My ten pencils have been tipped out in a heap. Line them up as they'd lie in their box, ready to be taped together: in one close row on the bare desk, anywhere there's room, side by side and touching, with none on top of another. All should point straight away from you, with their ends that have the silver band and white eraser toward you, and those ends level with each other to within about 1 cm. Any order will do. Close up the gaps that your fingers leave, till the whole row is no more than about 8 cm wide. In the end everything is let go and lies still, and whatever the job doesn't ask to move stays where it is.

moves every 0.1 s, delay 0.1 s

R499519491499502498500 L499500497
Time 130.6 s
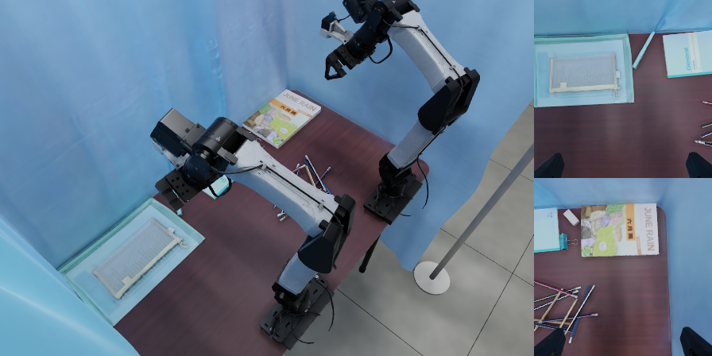C552 R544674475466589531568501573095 L450671373463587532569503573094

R497538482498505497500 L498499494501500498500
R494549460495510494460 L497498488502500497500
R491543448495516494460 L497496482504500495500
R488536435494523494460 L498493480506501494500
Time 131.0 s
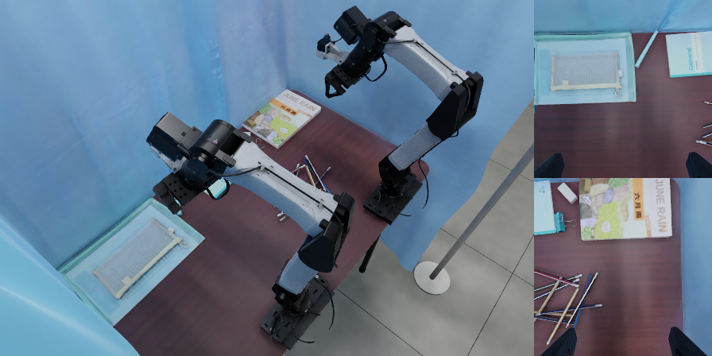C552 R542688461473593525569501572056 L448672369464588531566501575094

R491536428492530492476 L501490480507503494500
R494541423490535491485 L503490482508504495500
R498546421488538489500 L505490485509505495500
R501555428488539489500 L507492490508505496500
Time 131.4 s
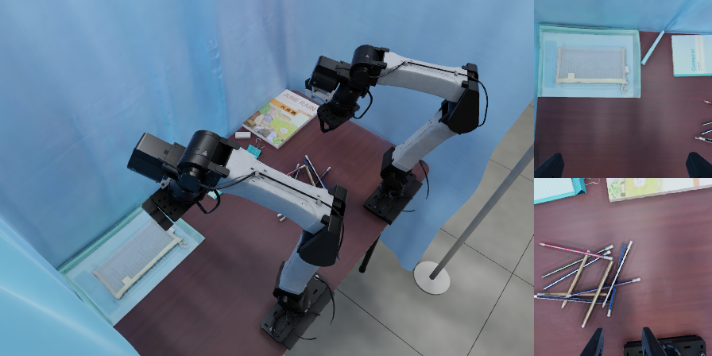C552 R536699437483597519578501563032 L446670362466587534564495577094

R500560434489538491500 L507492495508505497500
R500572450491532495500 L508494501506505498500
R496580461493526499500 L506495503505504498500
R494557478495519501500 L505495505503504499500
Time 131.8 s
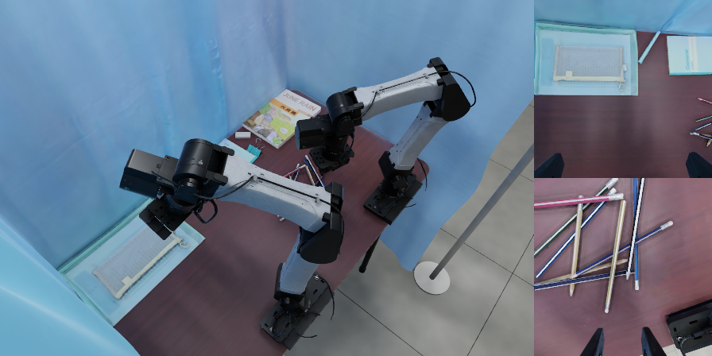C552 R536720416499599512591496541032 L446669359468586539564490576094

R490528488497512504500 L504495503503503499500
R487504494498507506500 L504496503503502499500
R495500497499503503500 L504496503503502499500
L504496502
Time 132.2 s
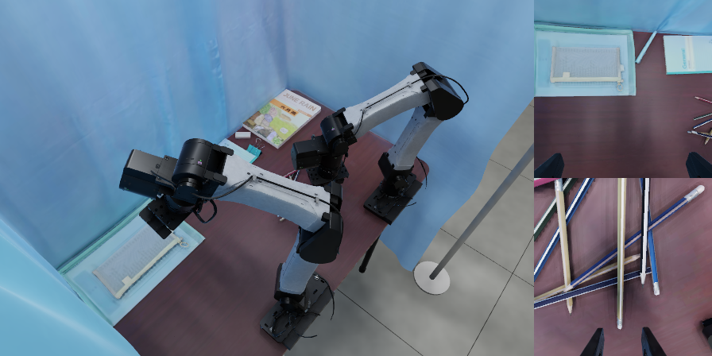C552 R534731412498600508596499529032 L447668359469586540566489575094

R504500499 L504496502
R505500500 L503496502
R506500500 L503496502
R506500500 L503496502
R506500500 L503496502
R506500500 L503496502
R506500500 L503496502
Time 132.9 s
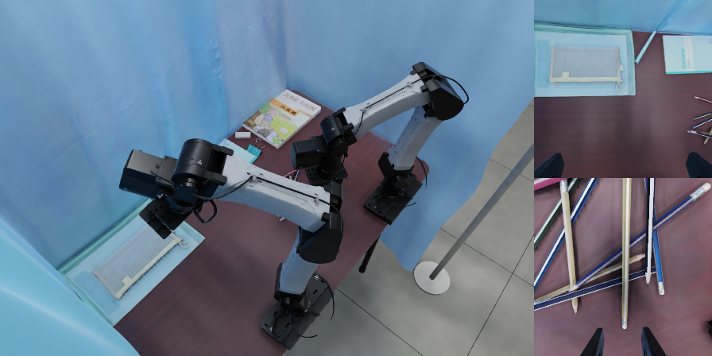C552 R533731412497600508596501528032 L447668359469586541566488574094

R506500501 L503497502
R505500501 L502498502
R505500501 L502499501
R504500501
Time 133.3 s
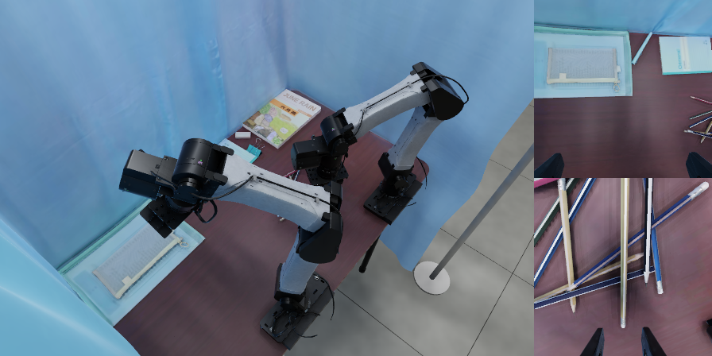C552 R534731412498600508596500528032 L447668359470585542566487574094

R504500501
R504500501
R503500501
R503500501
R503500501
R503500501
R503500501
R503500501
R502500501
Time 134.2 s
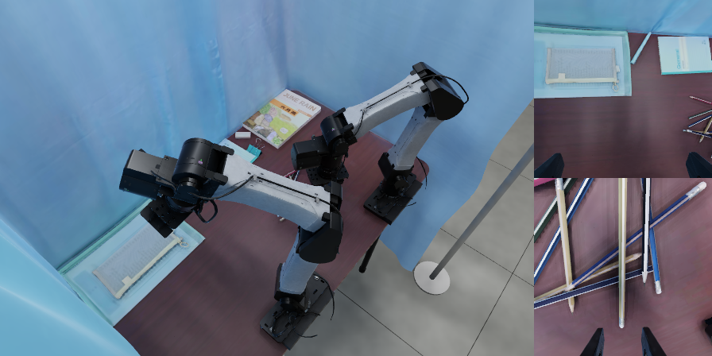C552 R534731412498600508596499528032 L448667360470585543567486573094

hold
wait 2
R500512498499501500500
R500523496
R498533496
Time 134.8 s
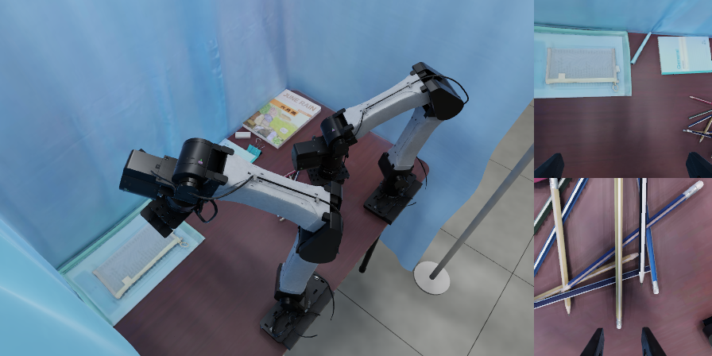C552 R535733412500600508596498528032 L448667360470585543567486573094

R493537496498501502500
R490532496498501504500
R487526496498501505500
R486518496499500505500
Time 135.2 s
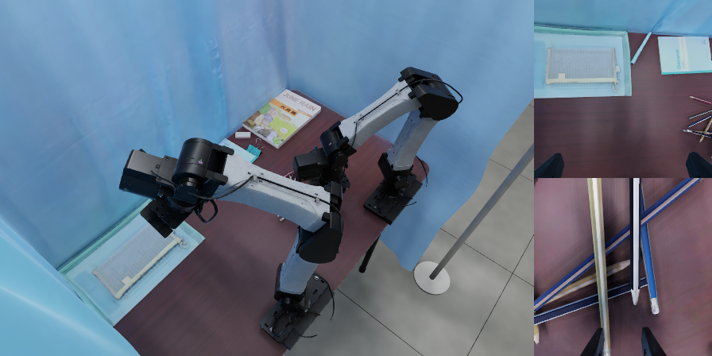C552 R538743412502600508596496528032 L448667360470585543567486573094

R488515497499500504500
R491510498499500503500
R493506498
R494503498
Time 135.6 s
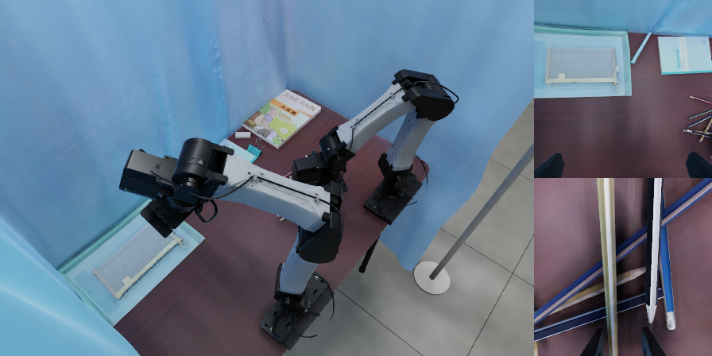C552 R536746412500600507596498528032 L448667360470585543567486573094

R495503499
R496503499
R496503499
R496503499
R496503499
R496503499
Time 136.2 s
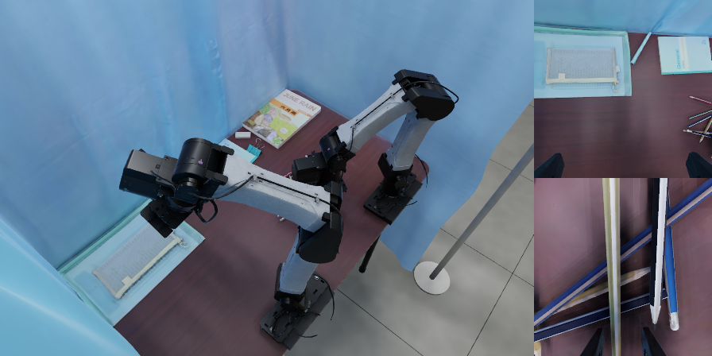C552 R535747411499600507596499528032 L448667360470585543567486573094

R497503499
R497501499
R498500500
hold
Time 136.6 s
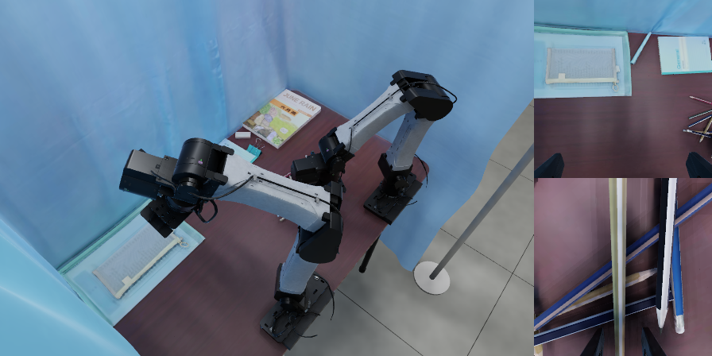C552 R535747411499600507596500528032 L448667360470585543567486573094

hold
R499500500500500500468
R499500500500500500468
R499500500500500500488
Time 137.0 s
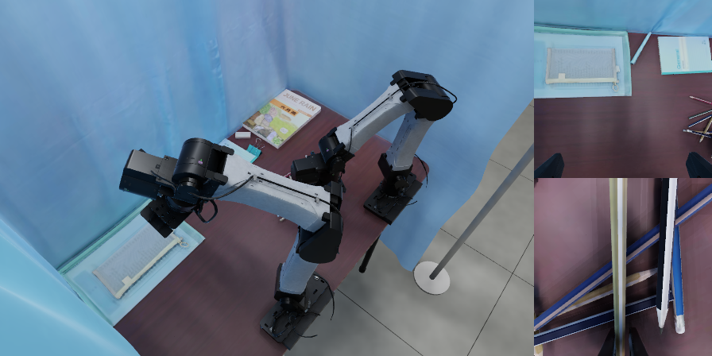C552 R535747411499600507596500528009 L448667360470585543567486573094

R499500500500501500495
R499500500500501501495
R499500500500500500495
R499490500
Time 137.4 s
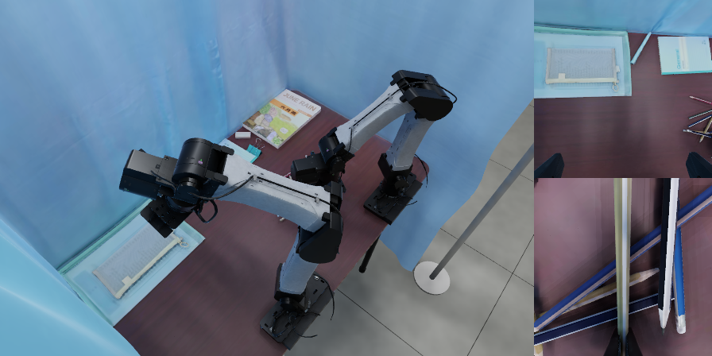C552 R534747411498600507596500528006 L448667360470585543567486573094

R500480500
R500467500
R500457500
R496458494500498500495
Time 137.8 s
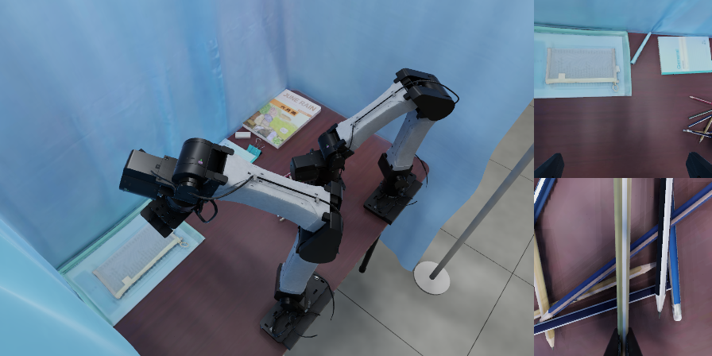C552 R533742411498600506596500528006 L448667360470585543567486573094

R495465488500496498495
R484474472500490497495
R473481459499486496495
R460488446498481496495
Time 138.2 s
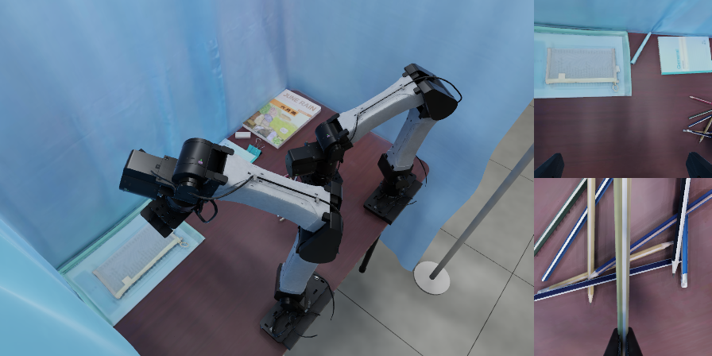C552 R528732405496600505594502535006 L448667360470585543567486573094

R452492439498479497495
R448498435498477497495
R448503434498475497495
R453510440498476496495
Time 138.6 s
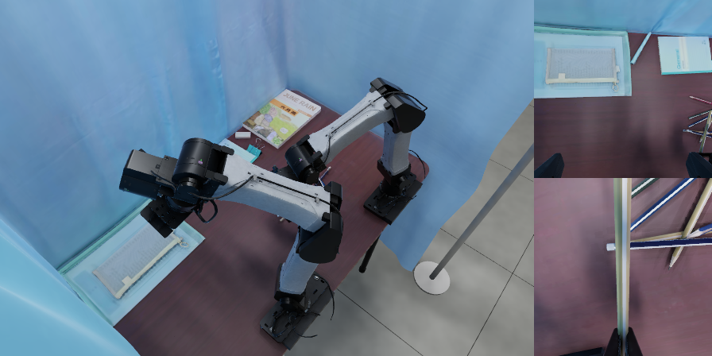C552 R510730384497600502584502554006 L448667360470585543567486573094

R459516447498477496495
R473523461499482496495
R483529473500486496495
R495527486501491496495
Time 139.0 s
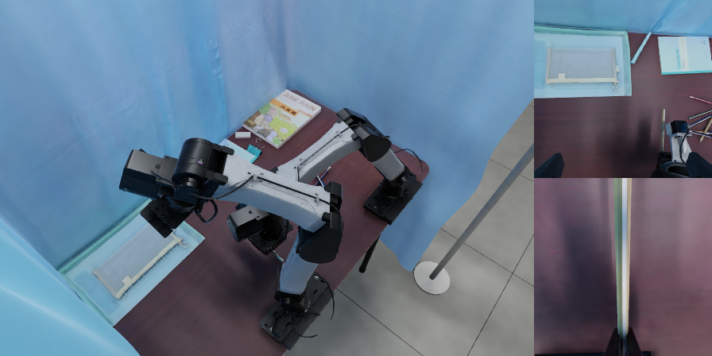C552 R495737367498600499571502570006 L448667360470585543567486573094

R498523493500494498495
R498515496499496500495
R498512496499497501495
R499510497
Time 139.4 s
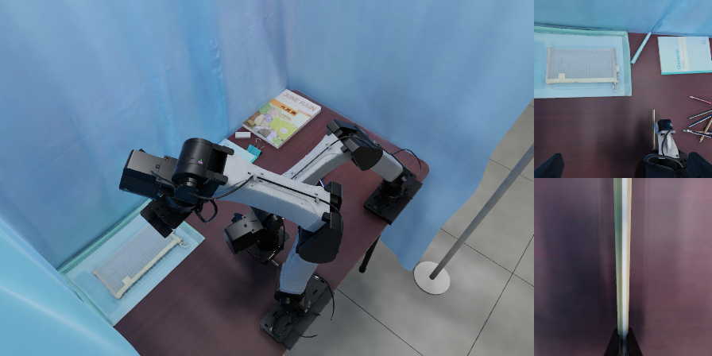C552 R494744365501600500568500574006 L448667360470585543567486573094

R500508498
R501507499
R502505499
R503505499
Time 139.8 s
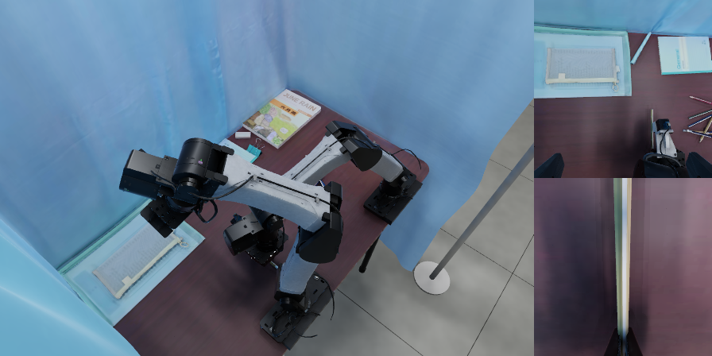C552 R493745364500600499567501574006 L448667360470585543567486573094

R503505499
R503505500
R503505500
R503505500
R503505499
R503505499
R502505499
R502504499
R502504499
R502504499
R502503499
R502504499
R502504499
R502504499
R502504499
R502504499
R502503499
R502502499
hold
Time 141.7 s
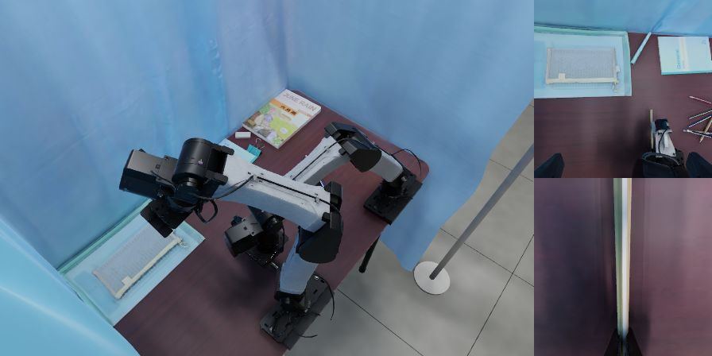C552 R494746364501600499567500575006 L448667360470585543567486573094

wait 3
R500501500
R500503500
R500505500
R500506500
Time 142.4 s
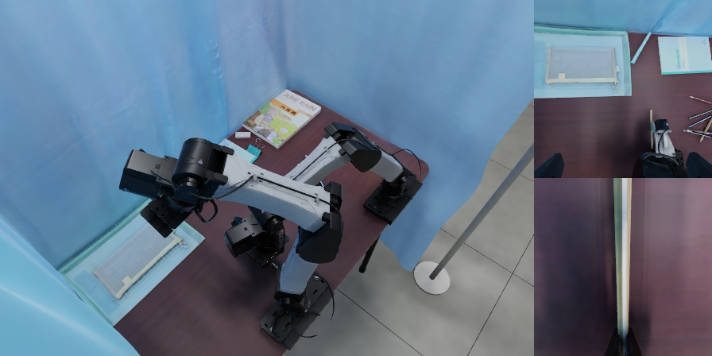C552 R494747364501600500566500575006 L448667360470585543567486573094

R500507500
R499507500
R499507499
R499507499
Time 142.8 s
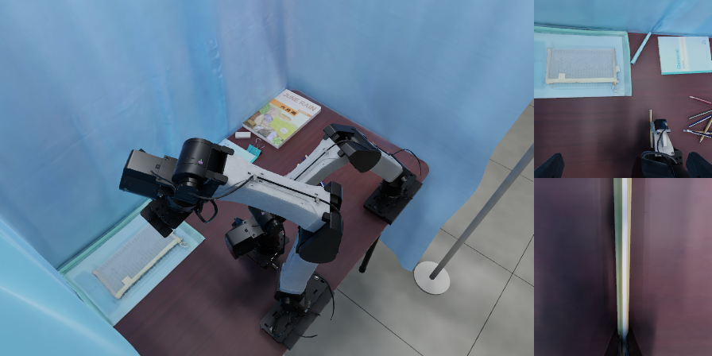C552 R494748364501600500566499575006 L448667360470585543567486573094

R500500500
R500500500
R500499500
R499498499
R499497499
R499497499
R499496499499500501514
R498495499499500501505
R498485499
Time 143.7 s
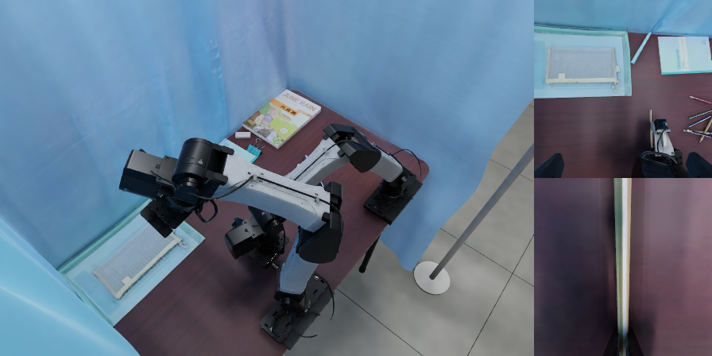C552 R494748364501600500566499575011 L448667360470585543567486573094

R498475499
R498462499
R497450499
R500448508499496502500
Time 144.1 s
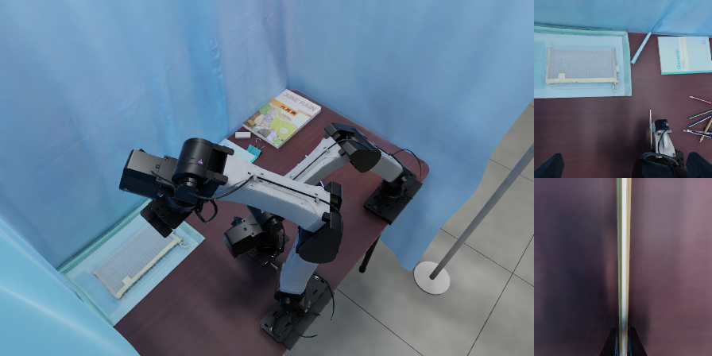C552 R494745364502600500566499575011 L448667360470585543567486573094

R504450517499492501500
R507455536498483500521
R507459551498476500521
R509466570498466499512
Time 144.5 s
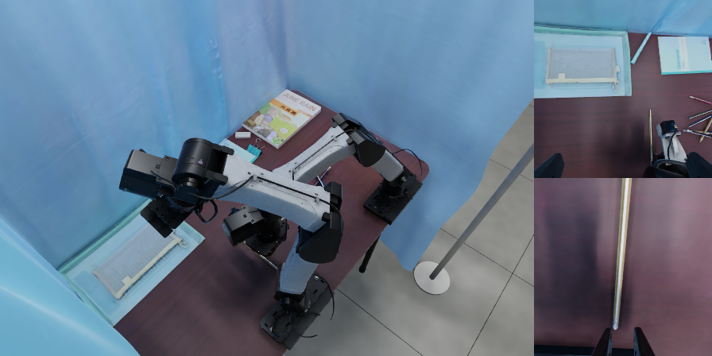C552 R495735368502600499558500581025 L448667360470585543567486573094

R512472579498458498500
R513479583498451498500
R514483585498446498500
R514487583498444498500
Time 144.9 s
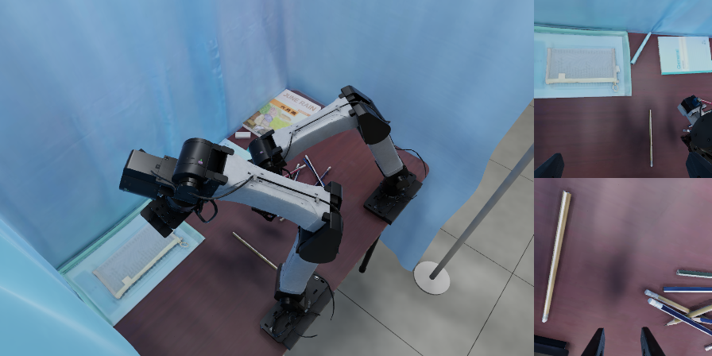C552 R497730394507600499527500596031 L448667360470585543567486573094

R513490581499443499500
R512494572500447499500
R511497565501451500500
R507502549501460501500
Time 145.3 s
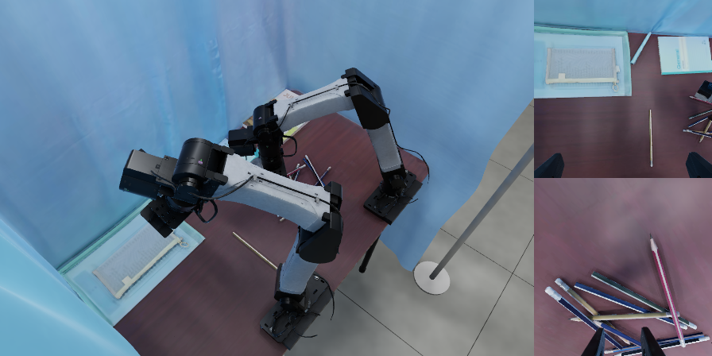C552 R501732423513599501476502597031 L448667360470585543567486573094

R503505536501469502500
R498500520501479504500
R496495510501487504500
R495492505501493504500
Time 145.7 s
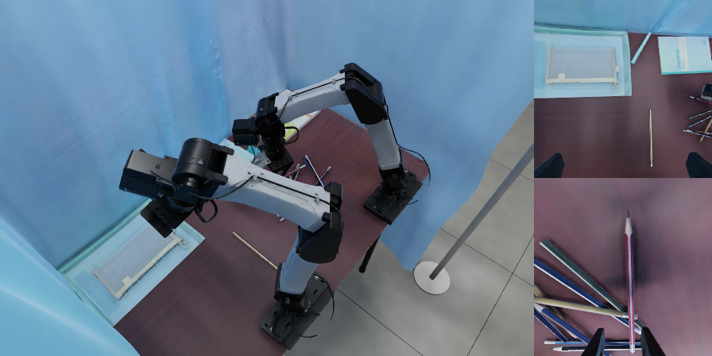C552 R503735431513599504454503589031 L448667360470585543567486573094

R497491504501497504500
R498490503501499503500
R499491503500500503500
R499490503
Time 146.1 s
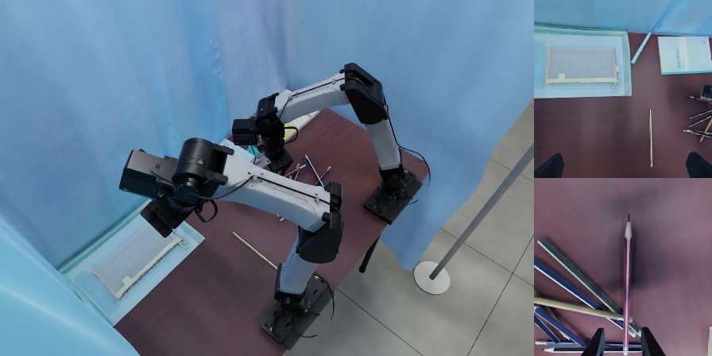C552 R502735431512599505450502586031 L448667360470585543567486573094

R499490503
R499490503
R499490503
R499490503501501503500
R499490502
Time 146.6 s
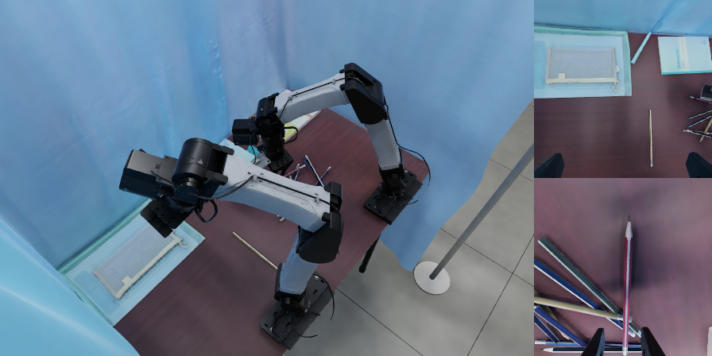C552 R502735431512599505449502586031 L448667360470585543567486573094

R499492501
R500494501
R500495502
R500495502
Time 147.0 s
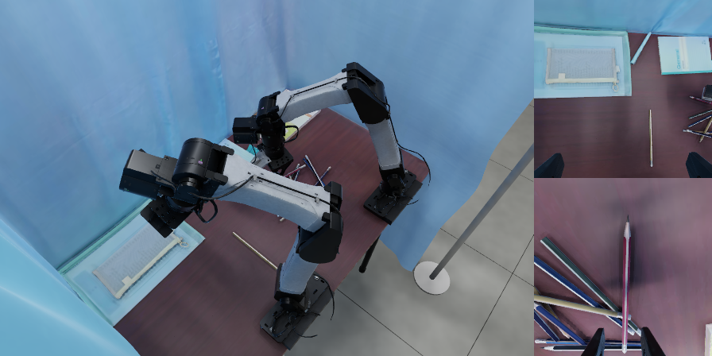C552 R502734432511599505449501586031 L448667360470585543567486573094

R500495501
R500495501
R500495501
R500495502
R500495501
R500495501
R500496501
R500496501
R500496501
R500497501
R500498501
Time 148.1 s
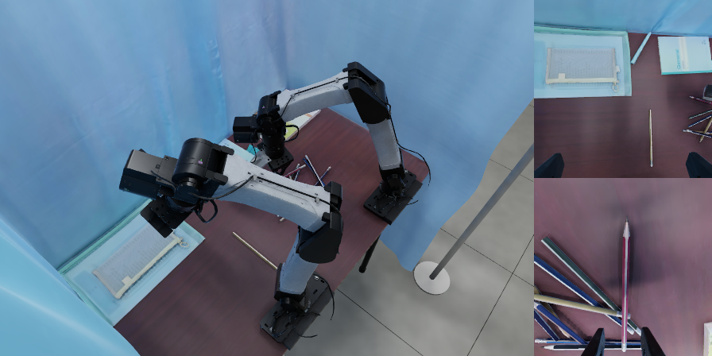C552 R502733432510599505449501586031 L448667360470585543567486573094

R500498501
R499508501
R498518501
R498527501
R497533501
R496532501
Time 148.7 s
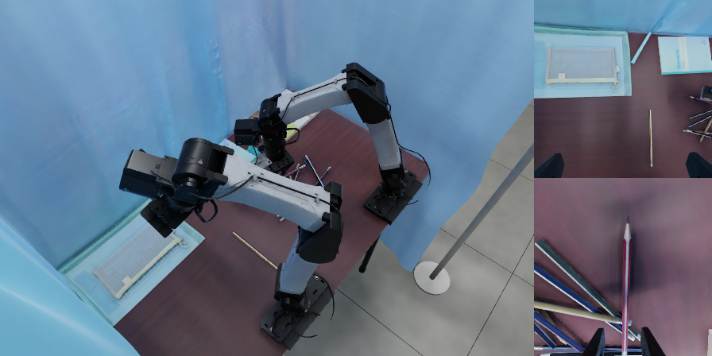C552 R502737432509599505449500586031 L448667360470585543567486573094

R496532501
R496528501
R497524501
R498518501
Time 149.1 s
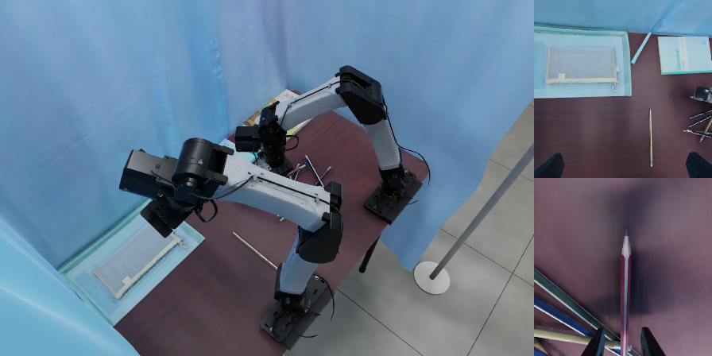C552 R501743432508600505449500586031 L448667360470585543567486573094

R500513501
R501511501
R502511501
R502511501499501497500
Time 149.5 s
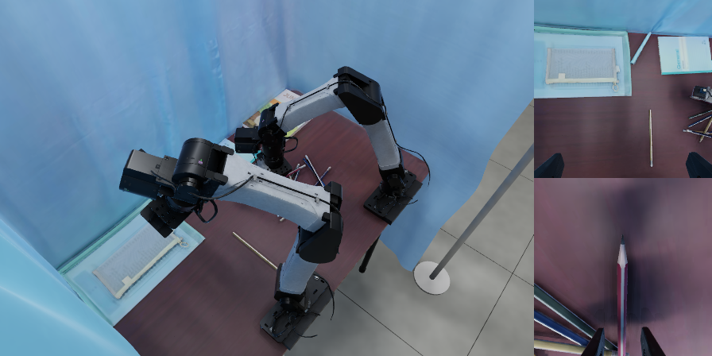C552 R501745432507600505449499586031 L448667360470585543567486573094

R503511500499501497500
R503511500499501497500
R503510500500501497500
R503510501500501497500
R503510500500501497500
R503510500499501497500
R503510500499501497500
R503510500499501497500
R503510500500501497500
R503510501500501497500
R502509500
R502508500
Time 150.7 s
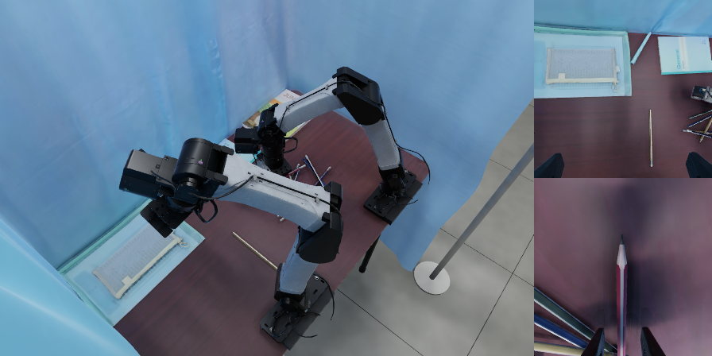C552 R501745432508600505449499586031 L448667360470585543567486573094

R502508500
R502507500
R502507500
R502507500
R502507500
R502507500
R502506500
R501504500
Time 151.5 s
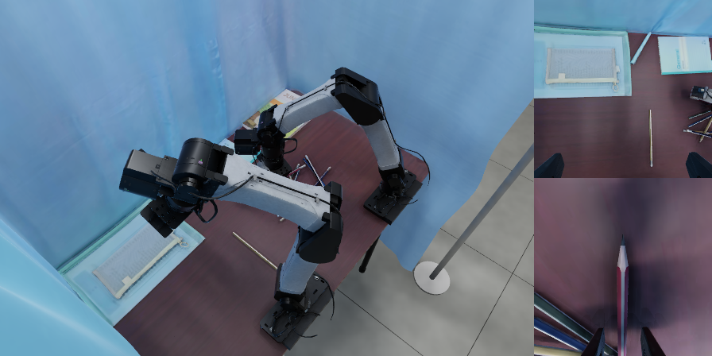C552 R501747432509599505450500586031 L448667360470585543567486573094

hold
hold
hold
R501501500500500500468
R501501500500500500468
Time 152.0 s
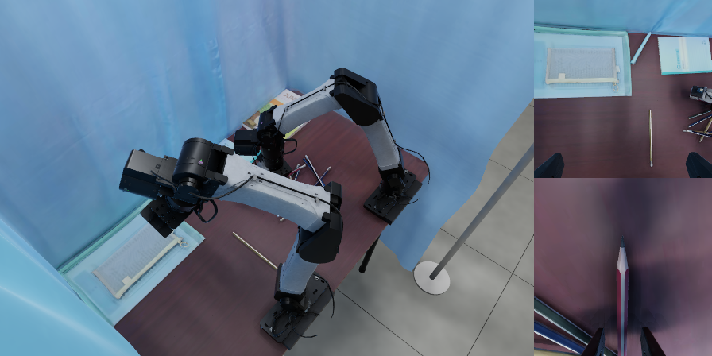C552 R501747432509599505450500587022 L448667360470585543567486573094

R500501500500500500488
R500501500500500500495
R500501500500500500495
R500501500500500500495
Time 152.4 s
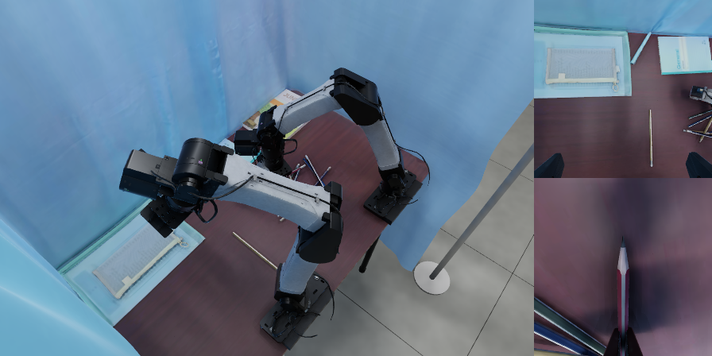C552 R501747432509599505450500587006 L448667360470585543567486573094

R500491500
R500480500
R501467500
R500455500
R497451492500505502495
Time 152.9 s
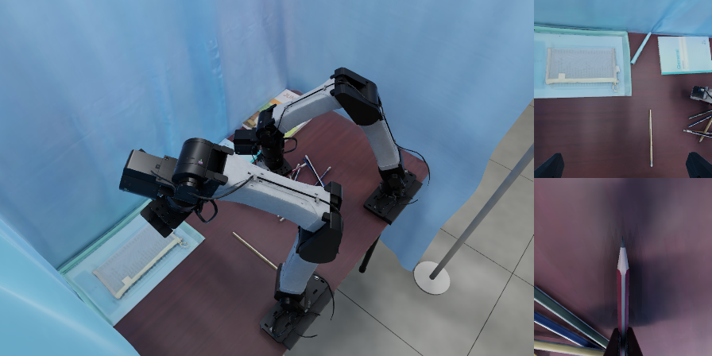C552 R501745432511599505450501587006 L448667360470585543567486573094

R497450483499510502495
R494457464499523503495
R492464446498533503495
R488472426497544504495
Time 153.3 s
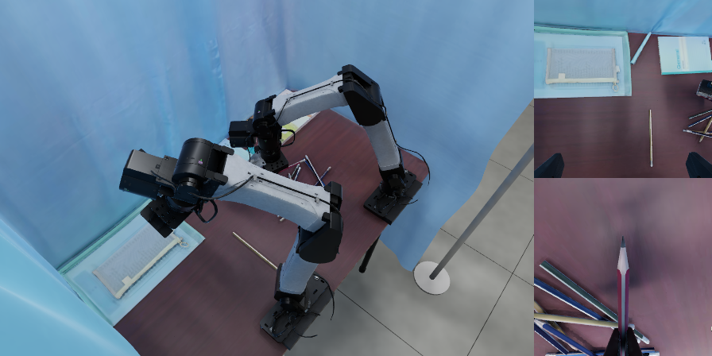C552 R498734425509599505465499594006 L448667360470585543567486573094

R485478418497553505495
R483489415497560505495
R482500416498564503495
R483511423498563502495
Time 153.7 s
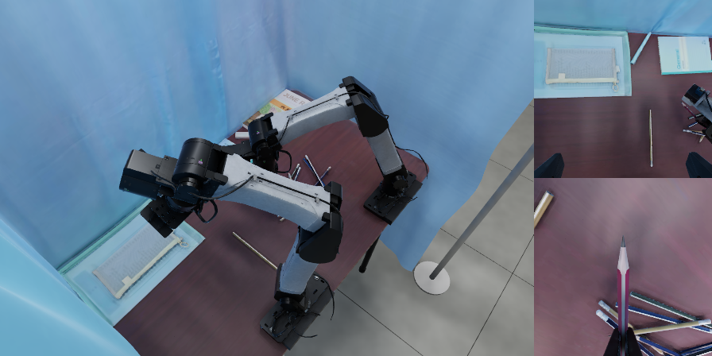C552 R493730401504600501505499600006 L448667360470585543567486573094

R481516430499560503495
R484523448500549504495
R484528461500538505495
R487526479500525504495
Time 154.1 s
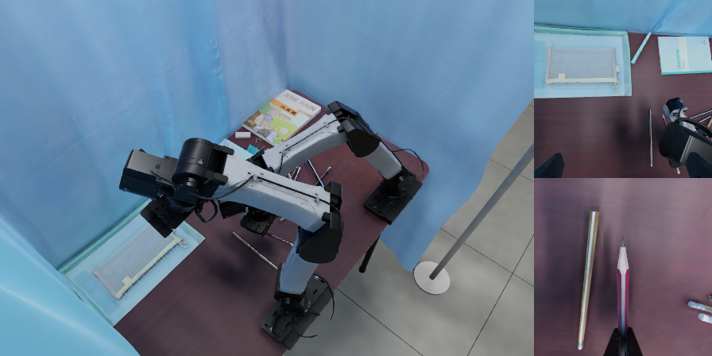C552 R490739378504600499556498583006 L448667360470585543567486573094

R488522489499515504495
R491516495500508504495
R494513497500504503495
R495511497500502503495
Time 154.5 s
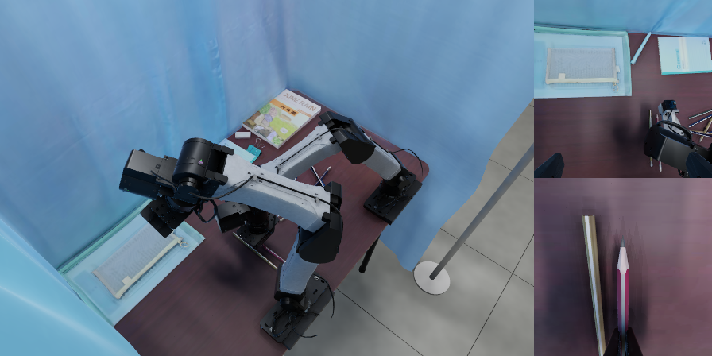C552 R488745377502600499566499575006 L448667360470585543567486573094

R496510498
R497504498
R497499498
R497497498
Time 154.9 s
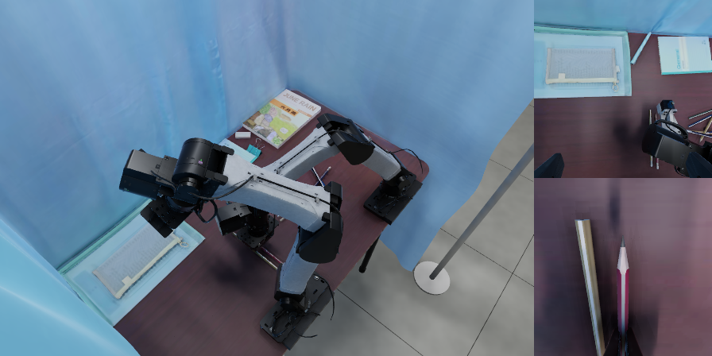C552 R488748376501600498567500574006 L448667360470585543567486573094

R497497498
R497497498
R497497498
R497497498
R497497498
R497497498
R497497498
R497497498
R498498499
hold
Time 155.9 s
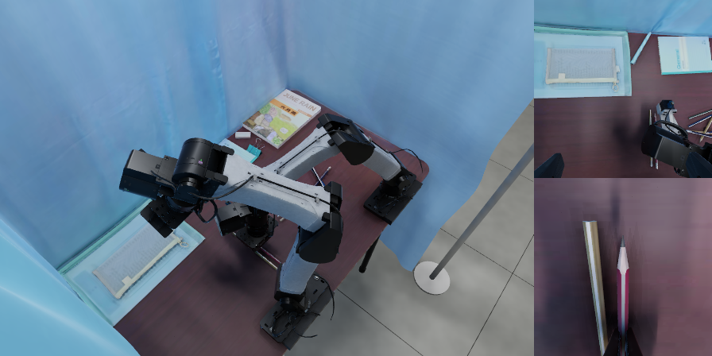C552 R487748376500600499567501574006 L448667360470585543567486573094

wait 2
R497496503
R493491506
R494492506
R498495506
